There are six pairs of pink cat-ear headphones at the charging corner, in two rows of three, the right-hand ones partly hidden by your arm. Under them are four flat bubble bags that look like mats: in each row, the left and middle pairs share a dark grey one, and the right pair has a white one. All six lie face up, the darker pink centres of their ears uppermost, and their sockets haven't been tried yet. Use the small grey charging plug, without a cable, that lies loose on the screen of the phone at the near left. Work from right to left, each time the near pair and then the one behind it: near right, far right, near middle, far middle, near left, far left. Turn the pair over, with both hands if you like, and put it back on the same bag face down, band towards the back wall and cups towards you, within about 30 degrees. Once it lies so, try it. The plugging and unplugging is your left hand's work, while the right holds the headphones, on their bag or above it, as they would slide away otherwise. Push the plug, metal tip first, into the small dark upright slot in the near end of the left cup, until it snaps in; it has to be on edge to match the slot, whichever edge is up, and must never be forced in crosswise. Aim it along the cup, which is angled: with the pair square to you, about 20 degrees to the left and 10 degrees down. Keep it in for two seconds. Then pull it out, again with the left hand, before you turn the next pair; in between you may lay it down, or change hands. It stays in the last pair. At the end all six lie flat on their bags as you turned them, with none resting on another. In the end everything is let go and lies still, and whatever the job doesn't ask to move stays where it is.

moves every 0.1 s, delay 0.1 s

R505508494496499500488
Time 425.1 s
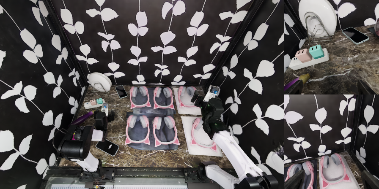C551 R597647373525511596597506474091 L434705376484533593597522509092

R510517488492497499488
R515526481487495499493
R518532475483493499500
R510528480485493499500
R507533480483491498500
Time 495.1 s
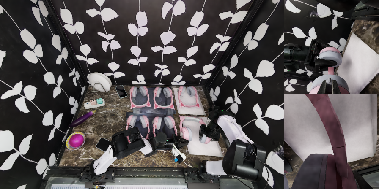C551 R607704324506599491593491465057 L571699318600504505497597474010

R493501478490498504490 L492507520498492503490
R493501478490498504490 L492507520498492503490
R493501478490498504490 L492507520499492503490
R494501489495501503490 L501504511499491503490
R495501499500503503490 L511501501499489503490
R495501499499503503490 L519498494499488503490
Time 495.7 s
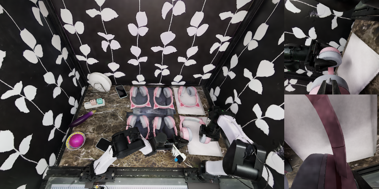C551 R607704324506599491593491465057 L571699318600504506497597474010

R496501499499503503490 L525496488500488503490
R497501501500503502490 L520494482500494502490
R499502504502503501490 L514492477500499500490
R500502507503504500490 L510490471500505498490
R501502509504505499490 L510486463500509497490
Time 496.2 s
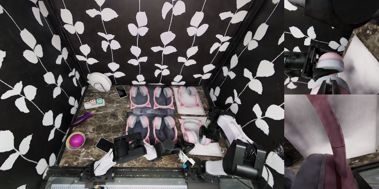C551 R605704321504599487594492466057 L578697312599506515498597474010

R501502510504505499490 L509487467500509497490
R501502511505504499490 L508487470500509497490
R501502513506504499490 L494490474497506501490
R502501513506504499490 L481492476494504504490
R512499513507502498490 L467494477491502508490
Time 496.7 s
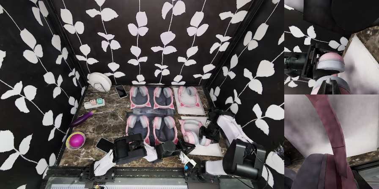C551 R605705320503599485594492466057 L577697311598507518497597474010

R522497513508500498490 L460496477488502510490
R527496509506498497490 L464498481488501509490
R532494501503495497490 L463499489488498510490
R534493499502491497490 L460502494487495511490
R536493499502490497490 L458504495487494511490
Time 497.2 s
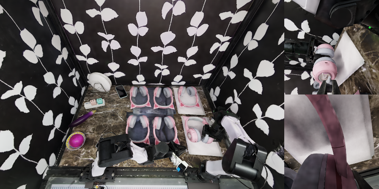C551 R612705324504600495591495460057 L562697307596522520486592464010

R530501499501489497490 L457504496487494511490
R522509499500489497490 L456507498487493512490
R516514498499490497490 L456509499487493513490
R511518495498492498490 L455509498487493513490
R507519492497493499490 L453511497486493514490
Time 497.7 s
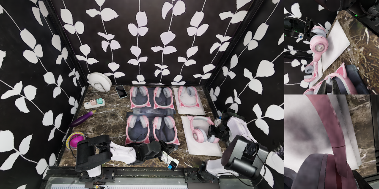C551 R622708326506600500593494464057 L545697309589538526479584451010

R504517493497494499490 L454513497486493514490
R503511493497495499490 L452515496486493515490
R502505494497495499490 L451517496485493515490
R502502493497496499490 L451518495485493515490
R501501492496496499490 L450517494485493515490
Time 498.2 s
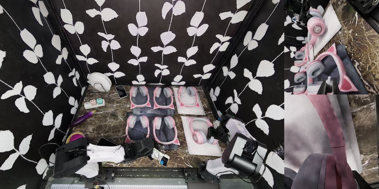C551 R623713326507600501594494466057 L526698311577555531474573436010

R500501490496496500490 L450518493485493516490
R500501489495496500490 L451518492485494515490
R500501490496497500490 L450518492485494516490
R500500492496498500490 L449518490484494515490
R499500494497499500490 L452516488484495514490
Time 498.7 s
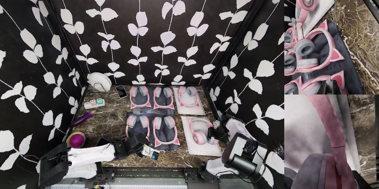C551 R624713326508600500595493468057 L510700314563570534472561426010

R499500496 L453513488483495513490
R499500498 L453512488483495513490
L456510488483496512490
L458506488484496511490
L458504487484497511490
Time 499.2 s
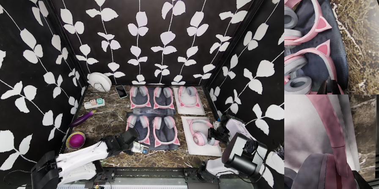C551 R624713324508600498595492469057 L491705316544584530475544414010

L460504487485497510490
L460504487485498510490
L459504487485498510490
L462503487485498510490
L462502487485498510490
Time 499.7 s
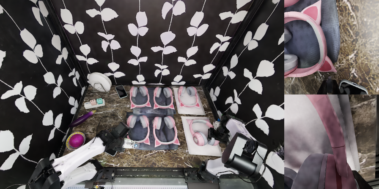C551 R624713324508600498595492469057 L472706317526594523481528406010

L462504487484498510490
L463504488484498509490
L462505488484498509490
L463504488485498509490
L470503489487500508490
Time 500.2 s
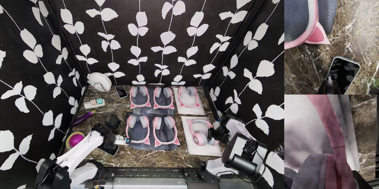C551 R624713324508600498595492469057 L456708318510599511490512401010

L479509489490501505490
L487514489492503503490
L491517490493502502490
L494518489494502501490
L498516490495502500490
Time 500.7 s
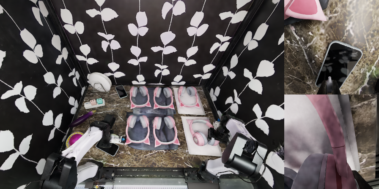C551 R624713324508600498595492469057 L447712318501600503493503400010

L501514491497502499490
L503513491497503498490
L504512491497502498490
L504512491496502498490
L504512491496502498490
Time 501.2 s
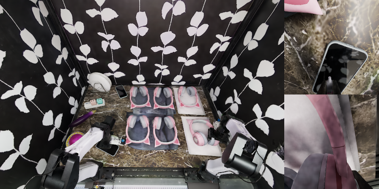C551 R624713324508600498595492469057 L446716318500600503493503400010

L504509490496502498490
L504506489496502498490
L504504489497502498490
L503503488496502498490
L503503488496502498490
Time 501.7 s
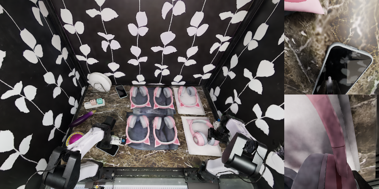C551 R624713324508600498595492469057 L446719319500600503493503400010

L504502488496502498490
L503502489496501498490
L503501491497501498490
L503500494497501497490
L503499496
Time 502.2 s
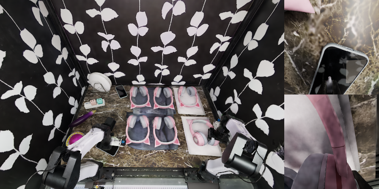C551 R624713324508600498595492469057 L446719317500600501492501400010

L502499497
hold
hold
hold
hold
